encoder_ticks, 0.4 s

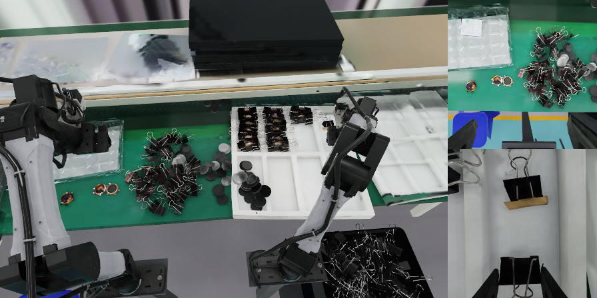R joints -35 122 88 -32 -11 -27, 423 -481 48, 44 -6 -90, -9 -100 2, 41. L joints 13 77 99 -85 7 11, 273 274 319, 46 -2 -89, 1 -100 3, 92. Camera -143 -45 877, 56 -3 -83, -7 -100 -2
1655,3441,3045,1680,1922,1737,41,2200,2928,3174,1076,2133,2171,92

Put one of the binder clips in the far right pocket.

1642,3454,3042,1690,1896,1721,34,2200,2928,3174,1076,2133,2171,92
